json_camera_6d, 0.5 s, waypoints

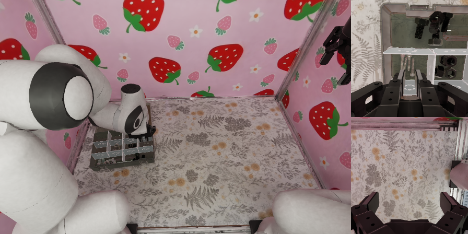R 437 -125 544, 3 64 76, 3 76 -65, 85. L -153 107 951, 2 64 77, -99 13 -8, 15. Camera 866, -2 -64 -77
{"right": {"position": [0.437, -0.125, 0.544], "rotation": [0.999, -0.043, 0.000, 0.033, 0.763, -0.645], "gripper": 0.085}, "left": {"position": [-0.153, 0.107, 0.951], "rotation": [0.153, 0.757, -0.635, -0.988, 0.130, -0.083], "gripper": 0.015}}

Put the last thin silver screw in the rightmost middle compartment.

{"right": {"position": [0.437, -0.125, 0.543], "rotation": [0.999, -0.043, 0.000, 0.033, 0.764, -0.644], "gripper": 0.085}, "left": {"position": [-0.231, 0.059, 0.891], "rotation": [0.148, 0.756, -0.637, -0.989, 0.126, -0.079], "gripper": 0.058}}
